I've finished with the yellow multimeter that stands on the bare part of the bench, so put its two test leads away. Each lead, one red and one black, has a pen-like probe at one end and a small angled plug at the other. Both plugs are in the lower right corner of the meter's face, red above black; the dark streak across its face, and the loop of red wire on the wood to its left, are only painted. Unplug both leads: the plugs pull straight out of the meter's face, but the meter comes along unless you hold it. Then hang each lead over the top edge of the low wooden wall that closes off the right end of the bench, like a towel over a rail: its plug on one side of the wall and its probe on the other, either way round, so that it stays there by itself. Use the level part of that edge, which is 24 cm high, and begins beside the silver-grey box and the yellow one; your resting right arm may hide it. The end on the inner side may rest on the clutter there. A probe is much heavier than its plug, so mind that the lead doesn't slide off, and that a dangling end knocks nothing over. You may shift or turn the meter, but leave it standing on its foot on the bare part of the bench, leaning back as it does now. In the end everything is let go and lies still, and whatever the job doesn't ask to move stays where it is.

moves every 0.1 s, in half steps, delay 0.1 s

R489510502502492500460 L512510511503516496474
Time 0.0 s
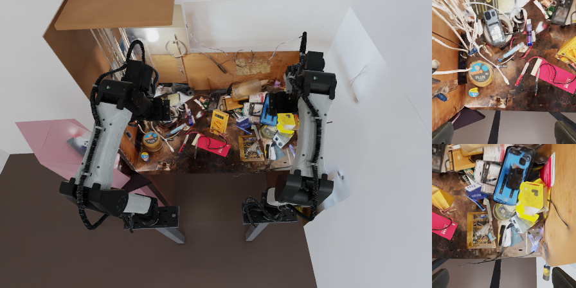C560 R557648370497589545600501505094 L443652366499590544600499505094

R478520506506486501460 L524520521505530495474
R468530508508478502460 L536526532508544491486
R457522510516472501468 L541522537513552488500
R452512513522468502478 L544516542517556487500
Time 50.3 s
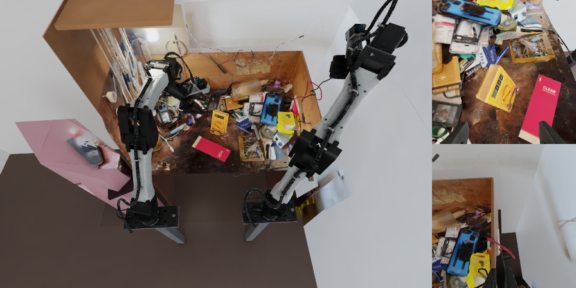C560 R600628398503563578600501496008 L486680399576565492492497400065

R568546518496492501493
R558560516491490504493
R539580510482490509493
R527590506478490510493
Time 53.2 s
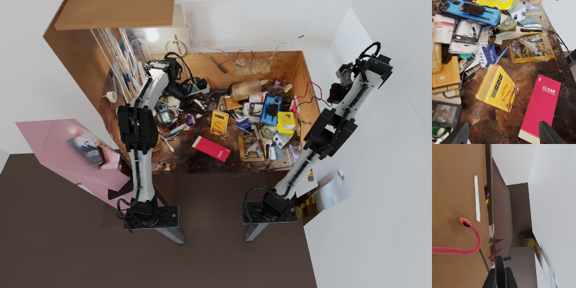C560 R613672399486590542598517497008 L486680399576565492491497400065

R498496500
hold
hold
hold
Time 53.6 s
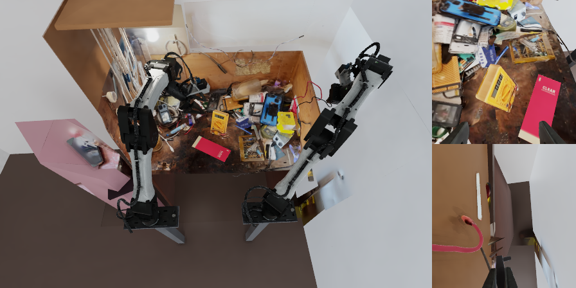C560 R612672399485590541598517498008 L486680399576565492491497400065

hold
hold
R500502500500500500523 L503514486499486504493
R500502500500500500523 L506528473496472509493
R500502500500500500518 L508538461495458513486
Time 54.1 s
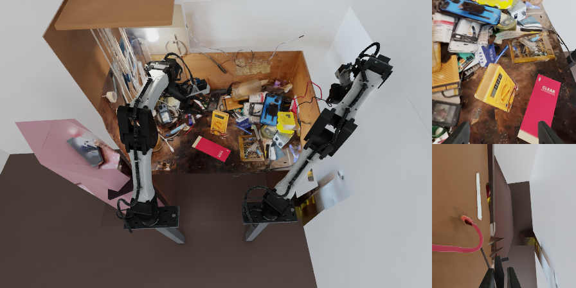C560 R612672399485590541598517498021 L485682397575565492494495400061

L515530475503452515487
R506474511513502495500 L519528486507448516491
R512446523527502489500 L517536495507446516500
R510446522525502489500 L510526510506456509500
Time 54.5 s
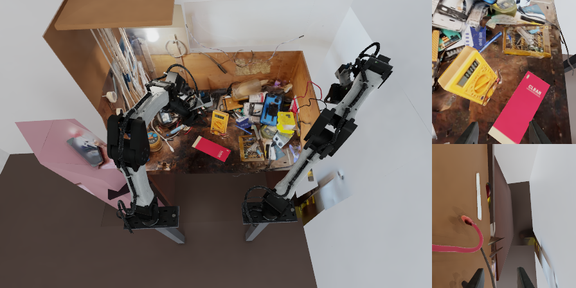C560 R612672399485590541599517498030 L486689386569572501513489401047

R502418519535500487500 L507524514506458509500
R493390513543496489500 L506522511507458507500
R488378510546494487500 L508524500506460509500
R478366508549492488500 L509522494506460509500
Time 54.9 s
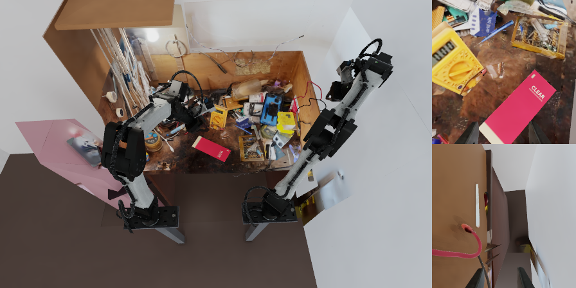C560 R613670401488588547599514499030 L487693384564576511529489405047

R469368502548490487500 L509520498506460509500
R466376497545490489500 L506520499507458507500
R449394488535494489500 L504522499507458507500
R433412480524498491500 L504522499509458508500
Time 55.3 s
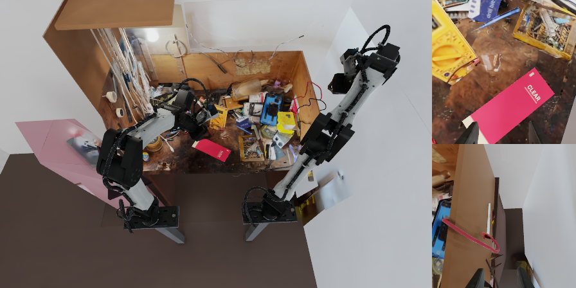C560 R609654401491579561600508504030 L488699378555581518545490411047

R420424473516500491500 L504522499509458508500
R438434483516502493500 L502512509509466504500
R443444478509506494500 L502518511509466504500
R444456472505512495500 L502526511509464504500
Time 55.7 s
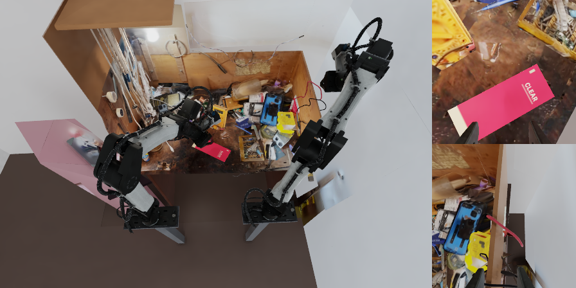C560 R598647398490576564599505509030 L489703374547585524557491418047

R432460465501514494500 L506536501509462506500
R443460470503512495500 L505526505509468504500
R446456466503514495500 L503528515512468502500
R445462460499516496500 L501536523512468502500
